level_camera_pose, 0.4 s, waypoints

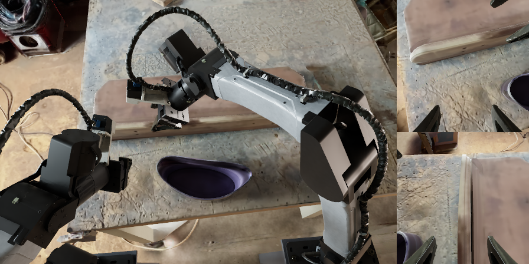R -122 578 321, -66 75 -7, -9 1 100, 61. L -205 572 205, 11 80 59, 98 -1 -17, 62. Camera 705, -3 90 43, 100 3 0
R469645330434575493491501600061 L449643301511580559598499483062

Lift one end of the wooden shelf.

R469653330434575494493503600056 L449643301511580559599499483061
